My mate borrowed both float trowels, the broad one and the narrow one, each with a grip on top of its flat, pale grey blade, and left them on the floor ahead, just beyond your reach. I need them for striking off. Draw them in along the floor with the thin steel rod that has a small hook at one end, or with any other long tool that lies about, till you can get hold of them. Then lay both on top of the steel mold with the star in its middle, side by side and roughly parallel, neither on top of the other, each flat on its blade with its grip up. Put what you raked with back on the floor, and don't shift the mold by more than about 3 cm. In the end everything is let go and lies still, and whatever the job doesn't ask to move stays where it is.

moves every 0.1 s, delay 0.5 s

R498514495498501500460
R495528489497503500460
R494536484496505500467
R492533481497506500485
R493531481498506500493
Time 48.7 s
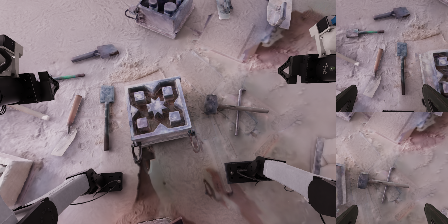C574 R591613315495588547600501508092 L414612301496587549600499510092

R493533482498507500500
R494534483497507500500
R494534483497508500500
R494534484497508500500
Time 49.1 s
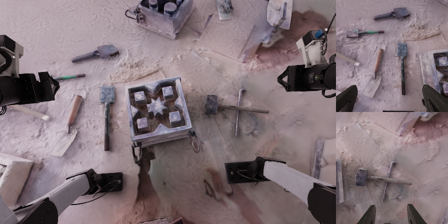C574 R590626311496591541600502506039 L414612301496587549600499510092

R494534484498508500500
R494535484498508500500
R494535483497508500500
R494535484497508500500
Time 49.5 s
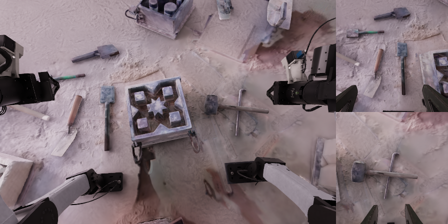C574 R587639305498593536600502502038 L414612301496587549600499510092

R494535485497508500500
R494535485497508500500
R495535484497508500500
R495535484498508500500
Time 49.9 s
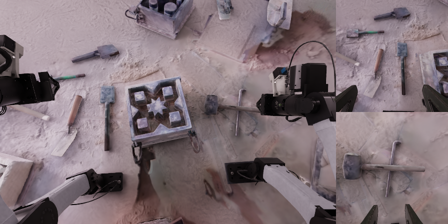C574 R584653299500595531600501497038 L414612301496587549600499510092

R495533486498508500500
R497522491499507500500
R497518493499506500500
R497516494500505500500
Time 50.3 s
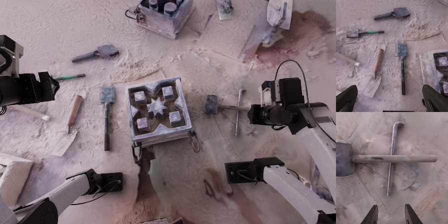C574 R582666293501597525600501492038 L414612301496587549600499510092

R497517493499505500500
R498515494499505499500
R499512496499504499500
R500510497499504499500
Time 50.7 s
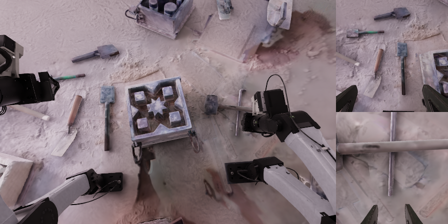C574 R580676289502598522599501487038 L414612301496587549600499510092

R500509497500503500500
R499508498
R499508497500502500500
R498507498
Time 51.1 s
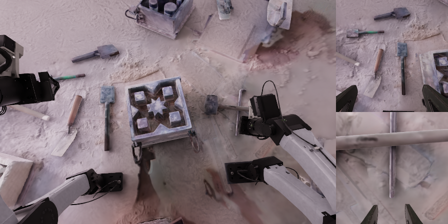C574 R579681287503598520599500485038 L414612301496587549600499510092

R499505498
R499503500
R500501501
hold
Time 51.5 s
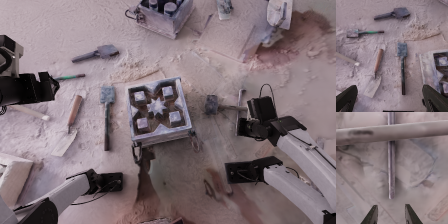C574 R579684286503598519599500483038 L414612301496587549600499510092

hold
hold
R501510501
R501518501500502499500
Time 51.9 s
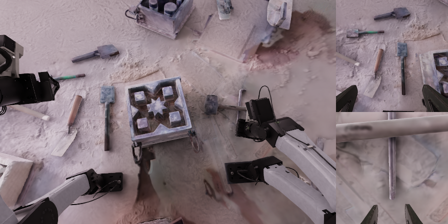C574 R578685285503598518598500483038 L414612301496587549600499510092

R502522498
R502515497
R501511498
R501510500
R501511499
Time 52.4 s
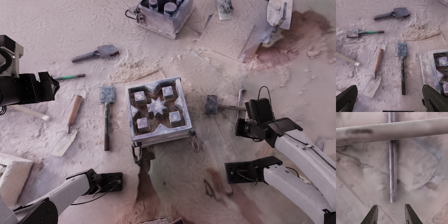C574 R578688286503598520598500482038 L414612301496587549600499510092

R501510498
R501509498
R501509499
R501509499
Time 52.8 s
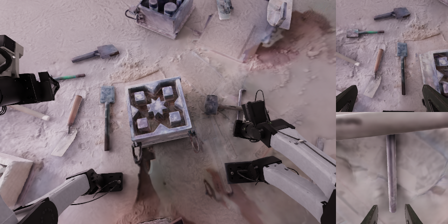C574 R579693286504598519598500481038 L414612301496587549599499510092

R501507499
R501504499
R501502499
hold
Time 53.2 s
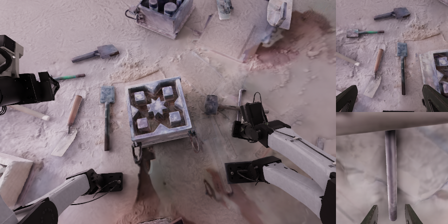C574 R579696286504598519598500481038 L414612301496587549599499510092

hold
hold
R501500500500500500462
R501500500500500500462
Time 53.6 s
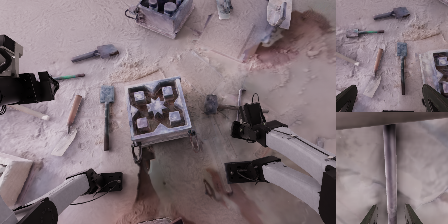C574 R579698285504598518598499481038 L414612301496587549599499510092

R501500500500500500487
R500500500500500500489
R500500500500499500489
R500500500500500500489
R510500499
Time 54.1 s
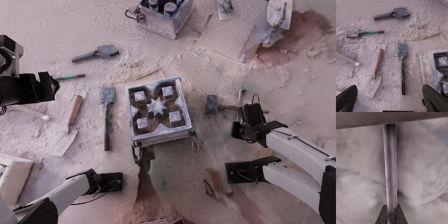C574 R579698285504598518598499481012 L414612301496587549599499510092

R520499498
R530500497
R534501497502497499490
R535502497502495499490
R535503497502493499490
R536503496502492499490
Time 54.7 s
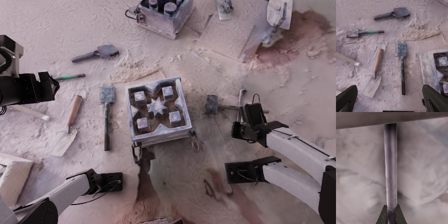C574 R581698285504598518598500479012 L414612301496587549599499510092

R535503496501492499490
R533500500503491500490
R533499503503491500490
R538498501502492498490
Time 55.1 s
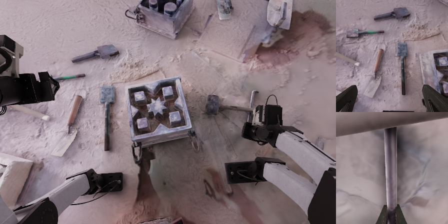C574 R594699284505598520597500474012 L414612301496587549599499510092

R540498500501493498490
R539495502501493498490
R539491505501493498490
R536482517502494497490
